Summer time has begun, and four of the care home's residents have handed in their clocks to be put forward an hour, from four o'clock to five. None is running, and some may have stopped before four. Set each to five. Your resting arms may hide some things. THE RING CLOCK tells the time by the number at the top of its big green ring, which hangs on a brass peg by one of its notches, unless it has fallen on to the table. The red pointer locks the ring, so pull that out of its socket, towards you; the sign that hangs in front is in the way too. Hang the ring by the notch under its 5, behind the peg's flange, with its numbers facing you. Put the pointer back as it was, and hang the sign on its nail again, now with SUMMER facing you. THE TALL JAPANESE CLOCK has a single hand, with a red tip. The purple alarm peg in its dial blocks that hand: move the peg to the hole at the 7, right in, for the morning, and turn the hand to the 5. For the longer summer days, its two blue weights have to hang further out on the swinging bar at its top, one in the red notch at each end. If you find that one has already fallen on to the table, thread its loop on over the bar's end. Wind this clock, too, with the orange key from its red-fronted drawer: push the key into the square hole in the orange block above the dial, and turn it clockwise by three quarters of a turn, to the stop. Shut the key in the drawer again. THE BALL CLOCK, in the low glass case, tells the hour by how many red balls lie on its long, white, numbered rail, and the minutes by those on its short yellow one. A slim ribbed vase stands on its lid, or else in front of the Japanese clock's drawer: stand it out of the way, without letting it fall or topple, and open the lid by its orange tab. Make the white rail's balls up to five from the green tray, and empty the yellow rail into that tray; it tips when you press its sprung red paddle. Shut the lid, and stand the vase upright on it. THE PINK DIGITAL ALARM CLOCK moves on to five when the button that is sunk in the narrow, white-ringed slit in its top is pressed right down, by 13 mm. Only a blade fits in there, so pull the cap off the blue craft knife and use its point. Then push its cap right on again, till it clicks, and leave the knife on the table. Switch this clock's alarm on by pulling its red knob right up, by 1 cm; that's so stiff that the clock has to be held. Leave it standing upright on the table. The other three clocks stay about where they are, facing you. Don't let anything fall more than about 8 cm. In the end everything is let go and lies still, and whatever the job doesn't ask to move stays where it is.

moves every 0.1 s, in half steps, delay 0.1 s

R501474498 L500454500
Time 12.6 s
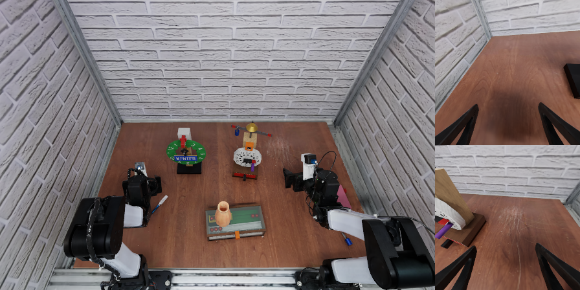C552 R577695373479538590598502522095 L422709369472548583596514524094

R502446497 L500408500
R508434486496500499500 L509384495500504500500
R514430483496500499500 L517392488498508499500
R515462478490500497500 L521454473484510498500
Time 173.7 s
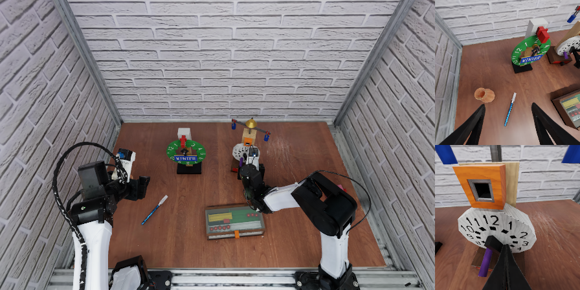C552 R533700388503529596600501496000 L434666345517563576598498479073

hold
R505498494
R507496488
R504494472500502500514
R498486460502502501506
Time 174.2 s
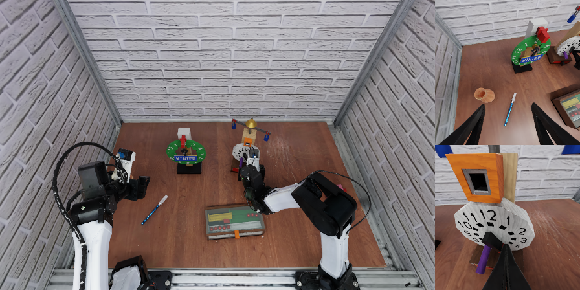C552 R534702386504531595600499497005 L434666345517563576598498479073

R489472440496506505518
R480460425492512507515
R488460437491516508511
R496480446488520506500
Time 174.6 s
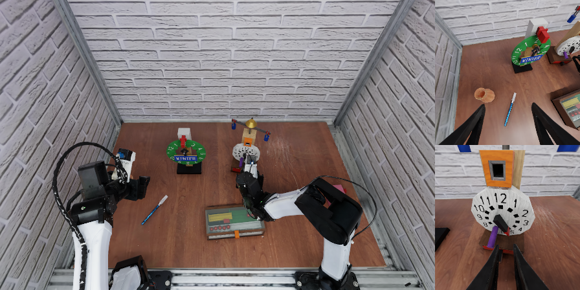C552 R529699375501534594600500498023 L434666345517563576598498479073

R503498454482524504500
R500514467480526502500
R495522478482524504500
R498534493483524502500
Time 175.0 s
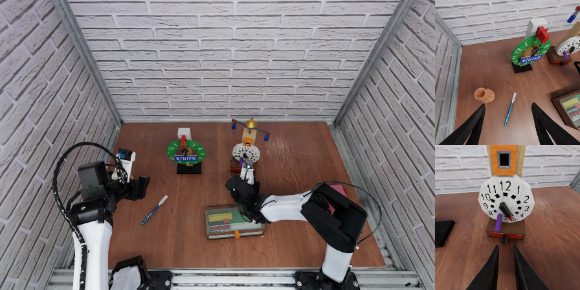C552 R526701370507543590600502491023 L434666345517563576598498479073

R504550501483522499500
R509552502485518496500
R509538502490516497500
R506522505493514499500
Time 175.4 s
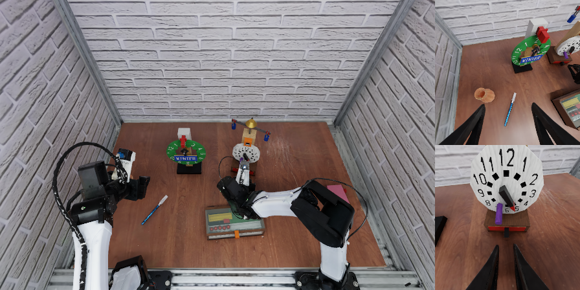C552 R525710370513550585599500484023 L434666345517563576598498479073

R502514507494512501500
R503506505497510500500
R505506507498506499500
R507506511498506499500
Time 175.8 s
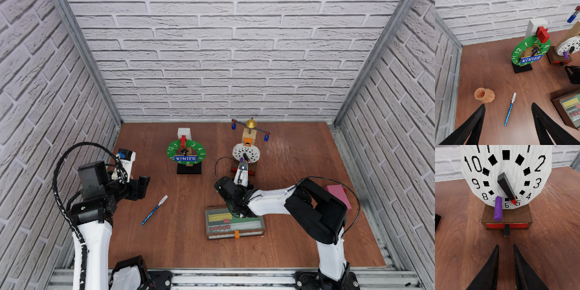C552 R525712371515552584598501482023 L434666345517563576598498479073

R506506515498506499500
R506506518
R505502517
R503498512
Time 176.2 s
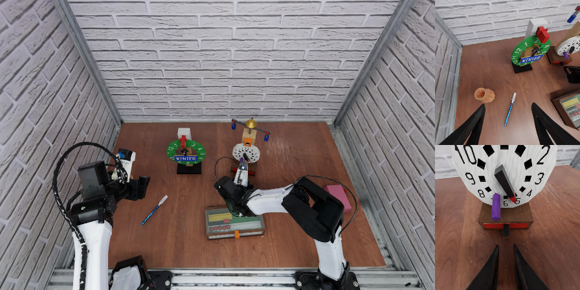C552 R526714372517553583598499481023 L434666345517563576598498479073

R500494510
R498492509
R498492509
R501494506
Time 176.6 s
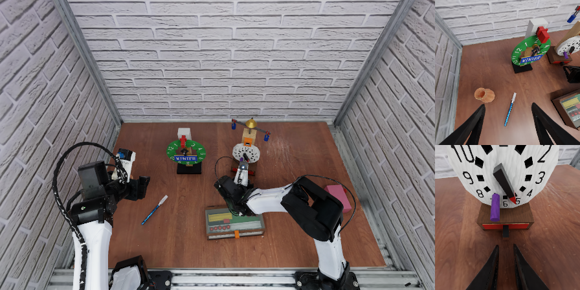C552 R525714373516553583598500480023 L434666345517563576598498479073

R505498504
R506502499
R506504499
R504502498
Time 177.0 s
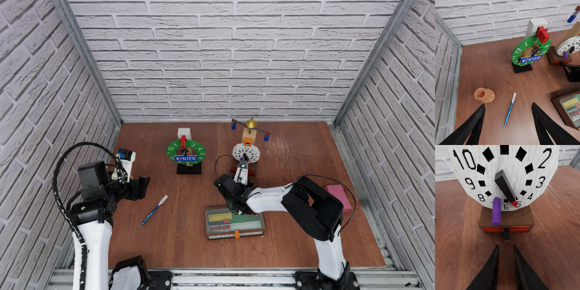C552 R525714374517553583598500480023 L434666345517563576598498479073

hold
hold
hold
R503506512
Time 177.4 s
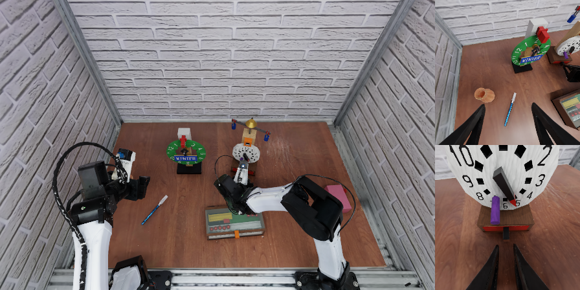C552 R526714374517553583598500479023 L434666345517563576598498479073

R506512525
R506516531
R502514530
R495510526
R495512526
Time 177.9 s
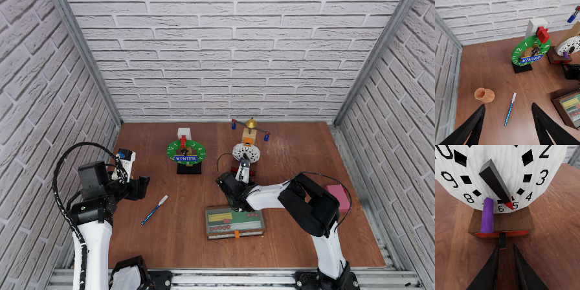C552 R528717378520553583597500477023 L434666345517563576598498479073

R493508522
R492504517
R490500510
R489498507
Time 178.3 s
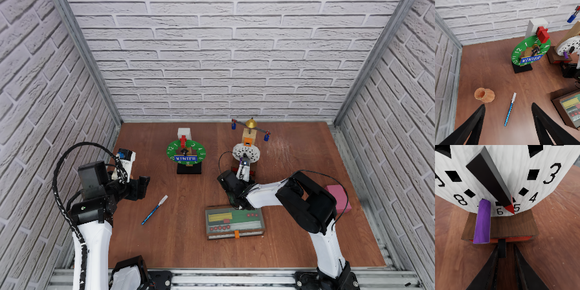C552 R528719380520553582597499477023 L434666345517563576598498479073

R488498506
R489498507
R491498505500496503495
R495498503499498502495
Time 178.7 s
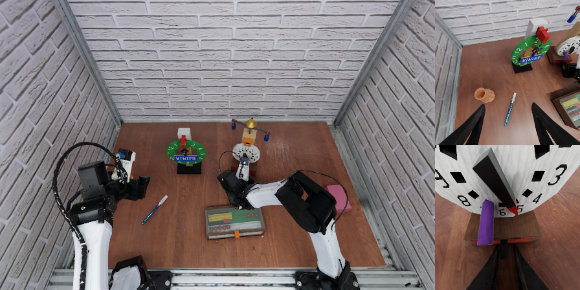C552 R527718380518553583598500479022 L434666345517563576598498479073

R497500500500500500495
R500500500500500500495
R501502498498500499495
R502502497500500500495
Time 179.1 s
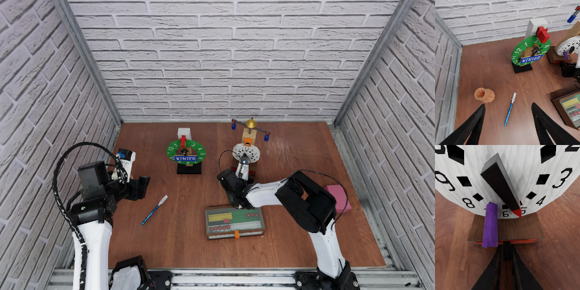C552 R527718381517553583598501479014 L434666345517563576598498479073

R502502497500500500495
R500502497500500500495
R500502497500500500495
R500502497500500500495
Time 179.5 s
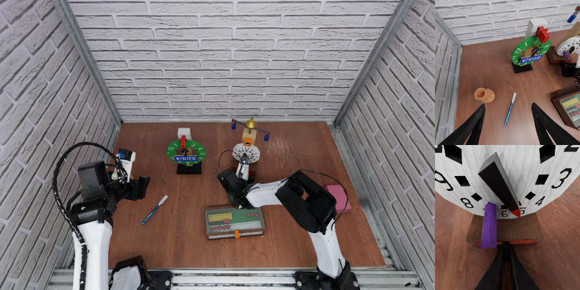C552 R527718381518553583598500479011 L434666345517563576598498479073

R500502497500500500495
R496502482486500504508
R494504469471500508500
R492506455456500511500
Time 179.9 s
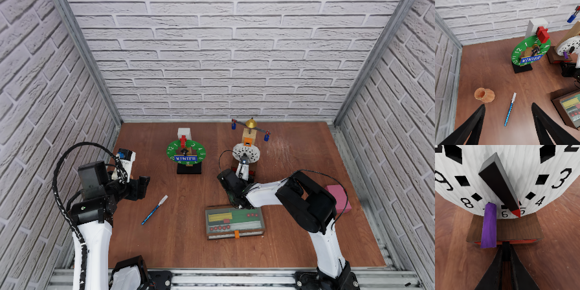C552 R527718381518555582598500478011 L434666345517563576598498479073

R492506443447500512500
R492506433442498513500
R493506428440498514500
R491506424438498515500
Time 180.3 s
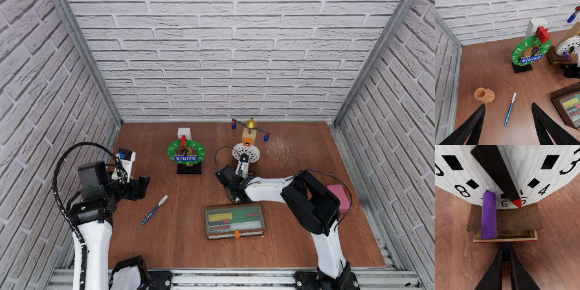C552 R525719375516571568597500478011 L434666345517563576598498479073

R492504423438498515500
R494504437450498512500
R494502437453496511500
R495502438454498510500
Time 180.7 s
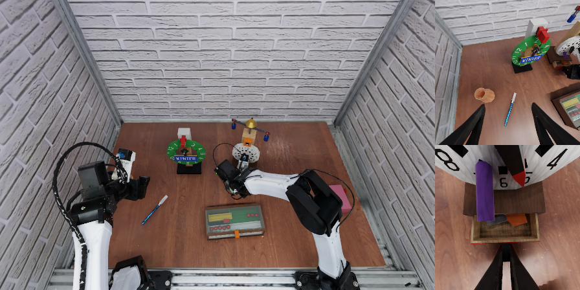C552 R524719370512584553597501478011 L434666345517563576598498479073

R493500438456498511500
R495500445463496509500
R497500452467496507500
R497498455468498508500
